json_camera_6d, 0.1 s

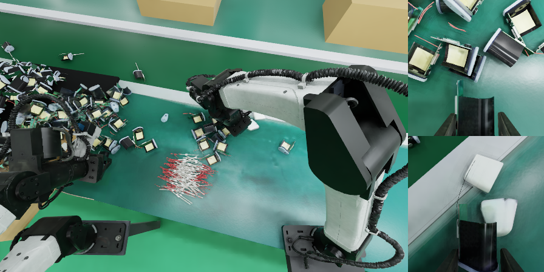R 119 -43 597, 44 14 89, 56 73 -40, 41. L -304 73 524, 8 -6 99, 99 15 -8, 41. Camera 557, -1 -41 -91
{"right": {"position": [0.119, -0.043, 0.597], "rotation": [0.705, -0.667, -0.242, 0.555, 0.731, -0.396], "gripper": 0.041}, "left": {"position": [-0.304, 0.073, 0.524], "rotation": [0.147, -0.987, -0.068, 0.986, 0.152, -0.075], "gripper": 0.041}}

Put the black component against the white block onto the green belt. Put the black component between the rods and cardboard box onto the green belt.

{"right": {"position": [0.115, -0.060, 0.568], "rotation": [0.722, -0.648, -0.241, 0.557, 0.752, -0.353], "gripper": 0.035}, "left": {"position": [-0.304, 0.068, 0.514], "rotation": [0.147, -0.987, -0.071, 0.986, 0.152, -0.074], "gripper": 0.035}}
